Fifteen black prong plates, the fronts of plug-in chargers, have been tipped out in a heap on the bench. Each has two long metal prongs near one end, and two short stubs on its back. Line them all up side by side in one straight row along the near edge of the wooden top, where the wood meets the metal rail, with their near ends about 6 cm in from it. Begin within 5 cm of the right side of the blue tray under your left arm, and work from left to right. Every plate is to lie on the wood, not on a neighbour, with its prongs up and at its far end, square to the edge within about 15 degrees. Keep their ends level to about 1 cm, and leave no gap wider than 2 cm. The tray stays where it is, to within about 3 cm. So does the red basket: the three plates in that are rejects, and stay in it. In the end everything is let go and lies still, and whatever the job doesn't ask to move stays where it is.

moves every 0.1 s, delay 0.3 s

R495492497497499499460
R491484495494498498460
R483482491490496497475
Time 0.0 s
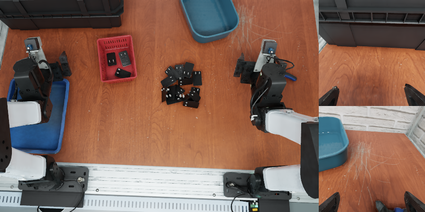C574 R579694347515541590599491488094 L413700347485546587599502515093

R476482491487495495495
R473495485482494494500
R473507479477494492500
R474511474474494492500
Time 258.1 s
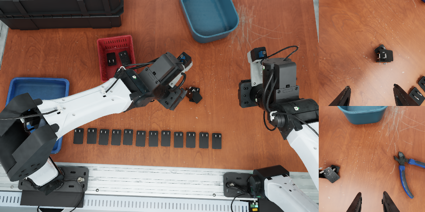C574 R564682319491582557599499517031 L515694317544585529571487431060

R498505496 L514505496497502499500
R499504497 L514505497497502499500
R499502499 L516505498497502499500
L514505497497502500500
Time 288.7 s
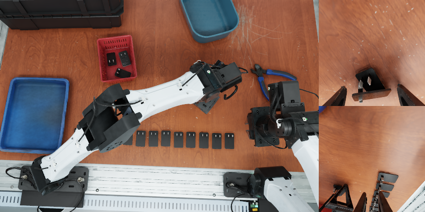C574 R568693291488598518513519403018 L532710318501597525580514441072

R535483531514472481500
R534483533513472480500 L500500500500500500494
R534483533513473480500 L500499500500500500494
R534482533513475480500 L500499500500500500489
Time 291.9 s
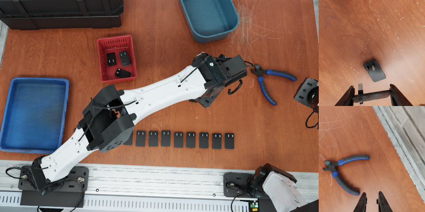C574 R610683316526582552590500455018 L531701319500597524579515441049

L501494499
L501495499
L501498499
hold
L500503499
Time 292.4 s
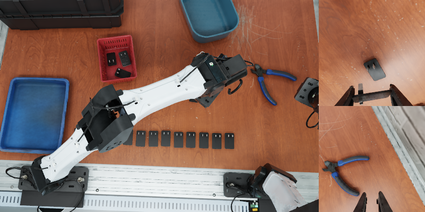C574 R610682316526581552590499456018 L531700319500597525579515441049

L500503499
L500503499
L500503499
L500503499
L500503499
L500503499
L500503499
R486501499501497508520 L500500499498507495500
R473502499502493515520 L501497499496513490500
R462503498502491521511 L501492499496518486500
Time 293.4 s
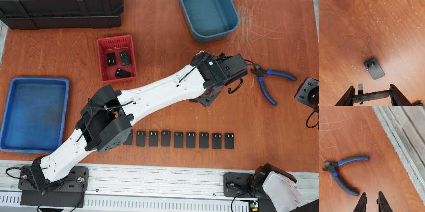C574 R610682316526581552590499456018 L531699319501597525579514441049

R457502497503490524500 L507482505497520481500
R454500497503489526500 L511478507499521478500
R453499496503489527500 L513480505499522477500
R451500495502489528500 L513484502499523477500
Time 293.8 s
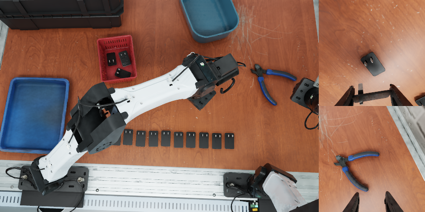C574 R604684317512583554592511462038 L529700316508598518573506432049

R450501495501488528500 L513485501500524477500
R449503494500488528500 L513483501501524476500
R449505493499487529500 L513481501502523475500
R447507491498487529500 L513479501503523474500
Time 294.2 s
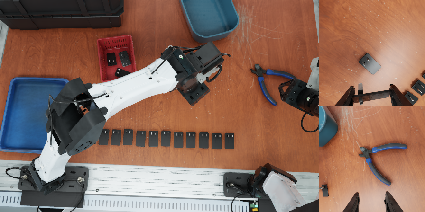C574 R592683317487581557590534472038 L528696317529595511560491420049

R446509489497487530500 L512478500504523474500
R446508489497487530500 L511479499505522473500
R448506490498487530500 L509479498506522473500
R450503492498487529500 L507479497506522472500
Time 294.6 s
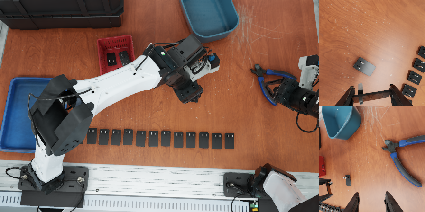C574 R580683317461574556581555483038 L528694317548588502540480411049

R451502492499487529500 L507478497507521471500
R454500492499487528500 L506479496508521471500
R456500492499488527500 L505480495509520470500
R459498492499488525500 L504480494510519469500
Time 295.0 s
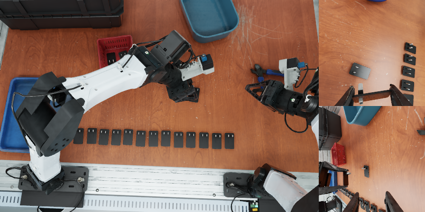C574 R566685316437561548566575491038 L527693316564576493519474405049

R461498492499488524500 L503480494510519469500
R464497492498489523500 L502479495511518468500
R466497492498490522500 L502477496512517468500
R469497492498490521500 L500480495512516468500
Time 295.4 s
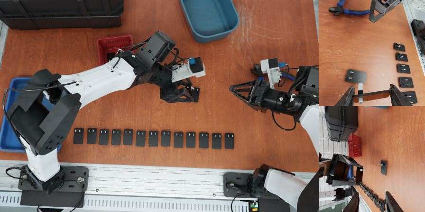C574 R554686316420545539548588497038 L526693314578560484499475403049

R471497493499490519500 L499483494511515469500
R475496494499491517500 L499486495511514471500
R479496493499492515500 L498490495510513474500
R486495494500494511500 L498494496507510481500
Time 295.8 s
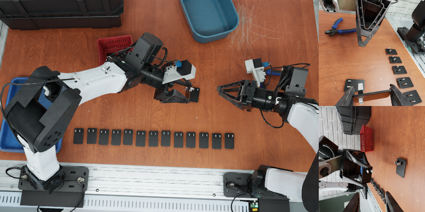C574 R544686315409530530531595499038 L524690313589540477482485403049

R488496494500495509500 L499495497504507487500
R488497493499495508500 L500495498502505492500
R488500491498495507500 L499499498500503495500
R489501491498496506500 L498503498499502497500
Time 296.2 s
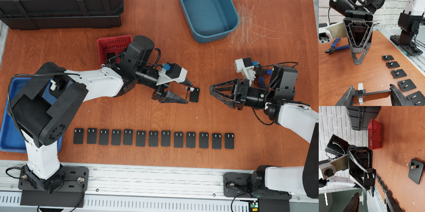C574 R539686316405519525520598501038 L524687312593523472471498404049

R489500493499497504500 L498505498498502498500
R488500493499498503500 L498506499
R489501493 L498504500
R493502494 L499502500
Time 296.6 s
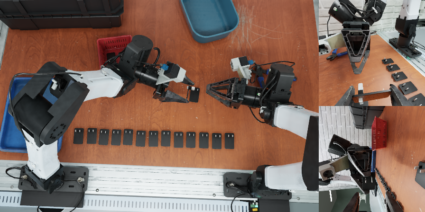C574 R537686316404514522515599501038 L524685312594518470469501405049

R496504495
R498504495
R498506494
R498507493
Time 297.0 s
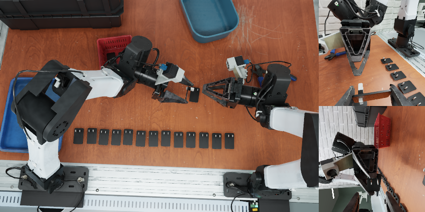C574 R534685316403512521513599502038 L524686312593517469468500405049

R498507493
R498506494
R499504497
hold
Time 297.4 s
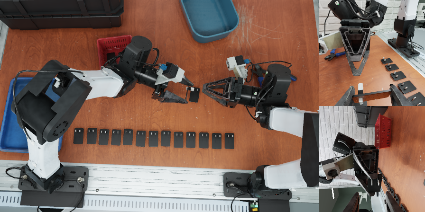C574 R534685316403512521512599502038 L524686312593517469468500405049

hold
hold
hold
R495501500
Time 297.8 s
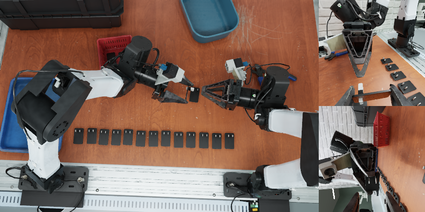C574 R534686315403512521513599500038 L524686312593517469468500405049

R490502501
R488502501
R490500503
R495497505
R498497505
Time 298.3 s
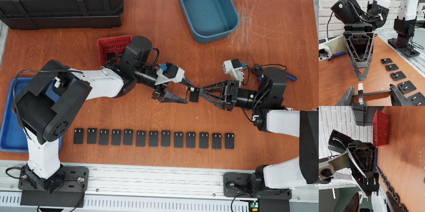C574 R531687314403513519513599499038 L524686312593517469468500405049

R500497504
R500498502
hold
hold
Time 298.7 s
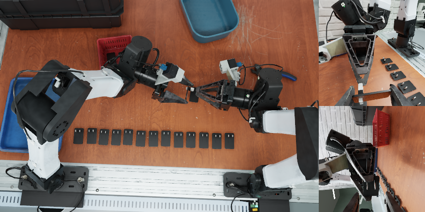C574 R530687315403513520513599500038 L524687312593517469468500405049

R497500501
R494500502
R494501502
R494501502
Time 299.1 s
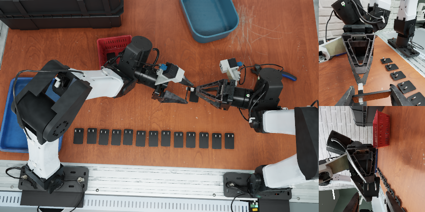C574 R529687315403512520513599500038 L524687312593517469468500405049

R493500503
R493499503
R494499503
R498499503
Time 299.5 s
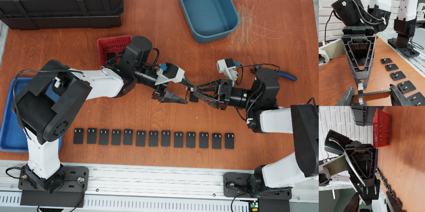C574 R527687315403513520513599500038 L524687312593517469468500405049

R499500503
R500500503
hold
R500499501501500500494
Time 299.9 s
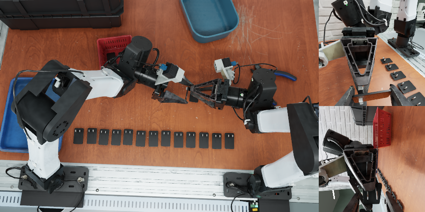C574 R526687315403513520513599500038 L524687312593517469468500405049

R500499501501500500494
R500499501501500500489
R500499501501500500489
R500499501501500500489
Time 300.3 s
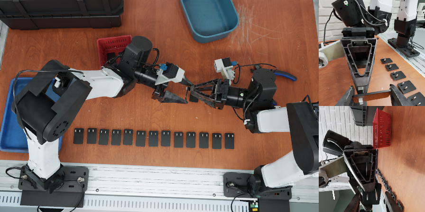C574 R526687315403513520513599500035 L524687312593517469468500405049

R500499501501500500489
R500500501501500500489
R500499501501500500491
R500499501501500500493
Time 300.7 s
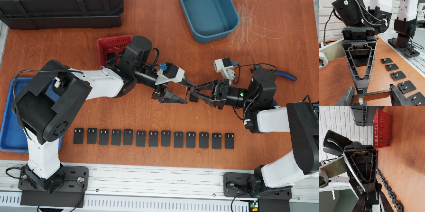C574 R526687316403513520513599500019 L524687312593517469468500405049

R500499501501500500495
R500499501501500500495
R500499501501500500504
hold
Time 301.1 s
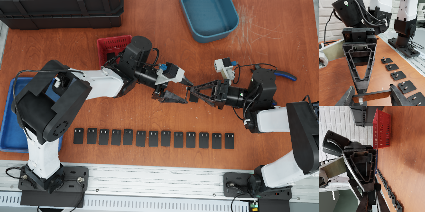C574 R526687316403513521513599500014 L524687312593517469468500405049

hold
hold
L500500500500500500515
L500500500500500500515
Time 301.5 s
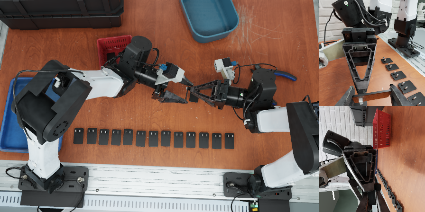C574 R526687316403513521513599500014 L524687312593517469468500405049

L500500500500500500510
hold
hold
hold
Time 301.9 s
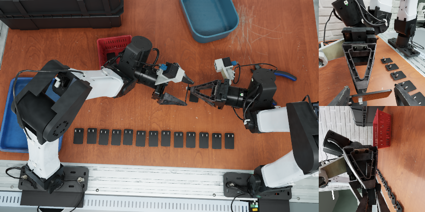C574 R526687316403513521513599501014 L524687312593517469468500405063

L494498502
L489497504
R502500500 L475495508
R505500499 L463490511
R505500499 L467487507
R511499497499500499500 L470481502502501500500
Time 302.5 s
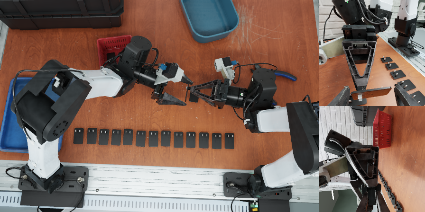C574 R526687316403512521513599501014 L522688313593518469469498405063

R516498494499499498500 L474480497502501502500
R517497492499499495500 L473482494499496508494
R513498490499498494500 L472483495498491512494
R509502486497497492500 L472487494497487515489
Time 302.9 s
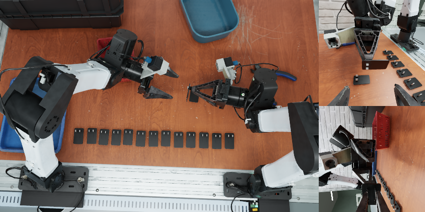C574 R528688316403514522514599501014 L512688317594521473473496404063

R508507484494497492500 L472492493496485518489
R509509483493498491500 L472497494495483519489
R511509484494500490500 L471499495494481519489
R513508484495501487500 L471499495494479519489
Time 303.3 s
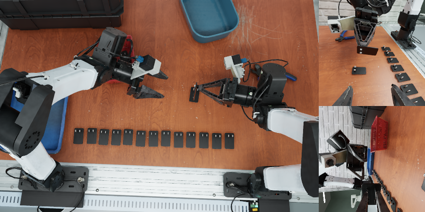C574 R532685316405519523521598505014 L505684315593531480482491402051

R514508483495501486500 L471498496494478518489
R516508482495501483500 L472497497494478517493
R519509479494501481500 L472498496495477517500
R522511475494501477500 L472499496495476516500
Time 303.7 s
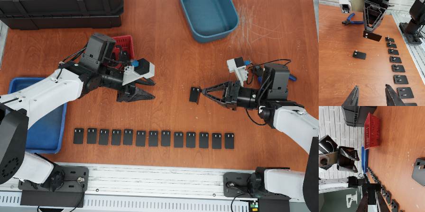C574 R535686314407529523531595504014 L497684312588548493500486401035

R525511472493500475500 L471499495495476516500
R526512469493500473500 L471499496496475515500
R527512468492500472500 L471499495496475515500
R527513467491500471500 L471499494497475514500
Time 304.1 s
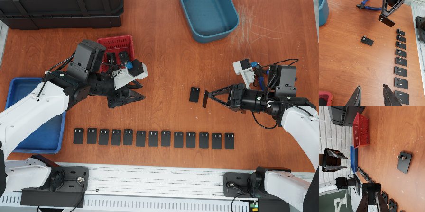C574 R540687311415546525548588503014 L489684311578562510524484404030

R527512468491500471500 L470499494498474513500
R528511469491500471500 L471499495499474512500
R529511468491500471500 L471499495499475512500
R530510468491500471500 L473498497500475511500
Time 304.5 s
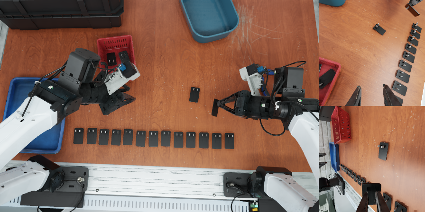C574 R547688305430567525570572501014 L481683309564573524547487413030

R531509468492501471500 L473498497501476510500
R531508469492501471500 L474498497502477508500
R532508469492501471500 L474497498502478508500
R533509470491502471500 L481496500502484505500
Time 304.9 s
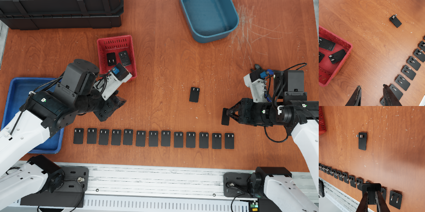C574 R554690299452585522587550500014 L474683307549580536566493425030

R533509471491503471500 L488496501502489503500
R532511473492503473500 L493495502502493501500
R530512475493504475500 L496494502503496500500
R527517478494505482500 L498493502503497499500
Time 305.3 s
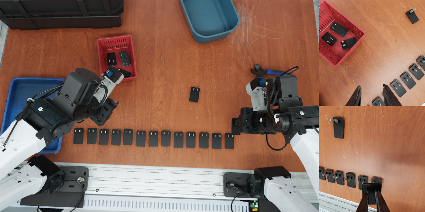C574 R561692292476595517597525501014 L469684306536583543577499437030

R523522479494505488500 L499493502503498499500
R517526481494505493500 L500494501502499499500
R511525487496504496500 L500496501
R507522491497503497500 L500498501
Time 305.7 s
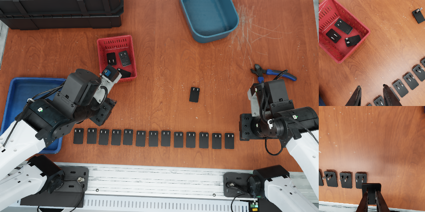C574 R567695288495599515600505502014 L467684306533583544580500440030

R506520492498503497500 L500498501
R506517492497502498500 L501498501
R504515491497502498500 L501498501
R501513491497502498500 L500498501
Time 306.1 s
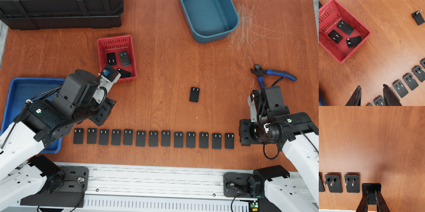C574 R569701286498599513600502500014 L467683306533583545580501440030

R499513490496502498500 L501498501
R499513489496503498500 L501498501
R500513489496503498500 L501498500
R502511488496503498500 L500498501
